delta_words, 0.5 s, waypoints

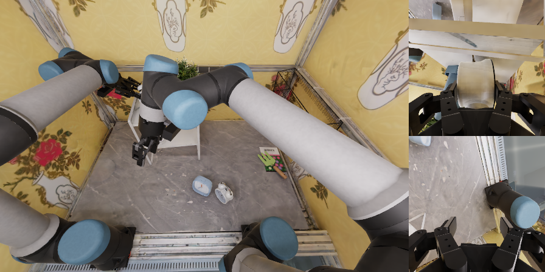R -184 426 274, -31 92 -26, -25 -34 -90, 65. L -277 401 586, 86 49 -11, 2 18 98, 49. Camera 799, 0 76 65, 100 -1 0

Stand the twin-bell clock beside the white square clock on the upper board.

R right 0 close 1 L down 2 tipaway 0 close 40
